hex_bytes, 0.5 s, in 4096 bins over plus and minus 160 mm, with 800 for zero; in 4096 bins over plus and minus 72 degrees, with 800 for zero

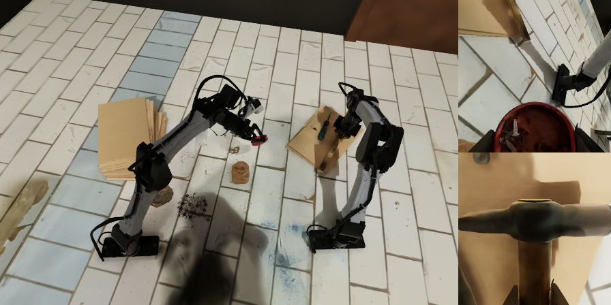R 519 941 648, 9 99 8, 82 -3 -58, 23. L 115 756 509, 83 52 -21, 29 -72 -62, 63. Camera 991, 1 86 51, 100 -1 0

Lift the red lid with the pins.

96784D9D87E17F888FFFF849A708857788CA6C6C26
